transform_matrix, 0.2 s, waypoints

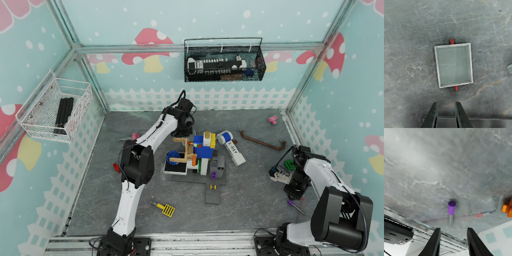R 182 -389 70, -13 -15 -98, 71 -71 1, 35. L 484 83 108, 34 -10 -93, 2 -99 11, 25. Camera -121 48 892, 63 -1 -77, -1 -100 0
right matrix: 0.696 0.706 -0.132 0.182 0.691 -0.708 -0.146 -0.389 -0.197 0.011 -0.980 0.070; gripper: 0.035
left matrix: 0.939 0.018 0.345 0.484 0.055 -0.994 -0.099 0.083 0.341 0.112 -0.934 0.108; gripper: 0.025

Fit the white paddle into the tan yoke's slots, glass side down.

left matrix: 0.945 0.108 0.308 0.481 0.109 -0.994 0.015 0.093 0.308 0.020 -0.951 0.082; gripper: 0.020
